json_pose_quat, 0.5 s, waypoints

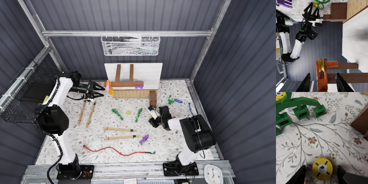R 331 -170 14, 51 41 -76, 63 -78 0, 52. L 375 151 288, 0 -95 -31, 100 -1 3, 40. Camera -131 -53 891, 64 -2 -77, -2 -100 0
{"right": {"position": [0.331, -0.170, 0.014], "rotation": [0.115, -0.884, -0.313, -0.328], "gripper": 0.052}, "left": {"position": [0.375, 0.151, 0.288], "rotation": [0.421, 0.581, 0.562, -0.411], "gripper": 0.040}}

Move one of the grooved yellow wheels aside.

{"right": {"position": [0.334, -0.172, 0.013], "rotation": [0.111, -0.888, -0.308, -0.324]}, "left": {"gripper": 0.041}}
